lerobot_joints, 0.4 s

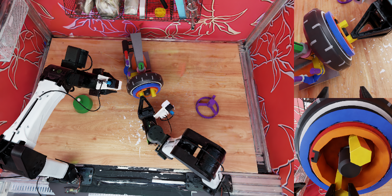R joints 57 113 33 83 38 77, 324 -2 139, 95 31 5, 11 -17 -98, 17. L joints -14 94 87 -57 38 81, 342 112 221, 19 -68 -71, -93 11 -35, 37. Camera 24 -38 890, 38 2 -93, 5 -100 -1
{"right_j1.pos": 57.4, "right_j2.pos": 112.7, "right_j3.pos": 33.2, "right_j4.pos": 83.2, "right_j5.pos": 37.9, "right_j6.pos": 76.6, "right_grip.pos": 19, "left_j1.pos": -14.0, "left_j2.pos": 94.1, "left_j3.pos": 86.6, "left_j4.pos": -56.7, "left_j5.pos": 38.0, "left_j6.pos": 81.5, "left_grip.pos": 39}

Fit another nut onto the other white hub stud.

{"right_j1.pos": 57.2, "right_j2.pos": 112.9, "right_j3.pos": 32.6, "right_j4.pos": 82.9, "right_j5.pos": 37.2, "right_j6.pos": 118.7, "right_grip.pos": 0, "left_j1.pos": -14.0, "left_j2.pos": 94.1, "left_j3.pos": 86.6, "left_j4.pos": -56.7, "left_j5.pos": 38.0, "left_j6.pos": 81.5, "left_grip.pos": 40}
